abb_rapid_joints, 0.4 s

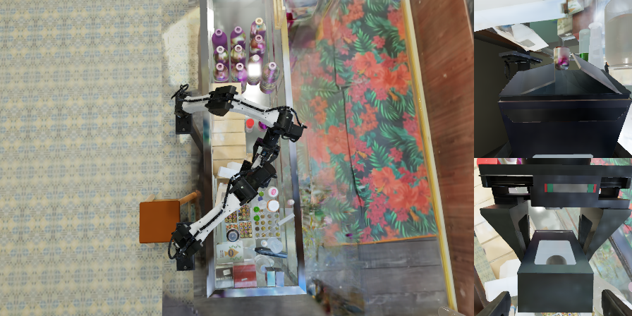R joints 39 105 99 -56 -12 -22, 327 2 214, 23 47 -85, 90 -44 1, 75. L joints -20 132 117 -88 61 -76, 341 32 166, -40 -79 -47, 90 -44 -1, 59. Camera 231 -161 1454, 1 16 -99, 100 -4 0
T_ROB_R: MoveAbsJ [38.8,104.5,99.5,-55.9,-12.4,-22.0], vmax, fine, tool0;
T_ROB_R: g_MoveTo 75.2;
T_ROB_L: MoveAbsJ [-19.8,132.3,117.1,-87.7,61.2,-76.1], vmax, fine, tool0;
T_ROB_L: g_MoveTo 59.3;

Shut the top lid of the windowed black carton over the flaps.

T_ROB_R: MoveAbsJ [38.7,104.3,99.0,-56.4,-12.6,-22.0], vmax, fine, tool0;
T_ROB_R: g_MoveTo 73.7;
T_ROB_L: g_MoveTo 57.2;
